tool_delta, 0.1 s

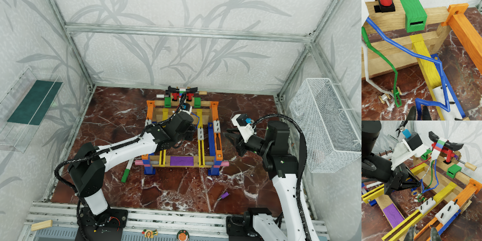R 177 671 411, -68 37 63, 68 0 74, 16. L 40 780 513, 40 61 68, 91 -17 -37, 5. Camera 967, 0 82 57, 100 0 0

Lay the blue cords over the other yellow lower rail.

R500500500500500500499 L498542474491500516498
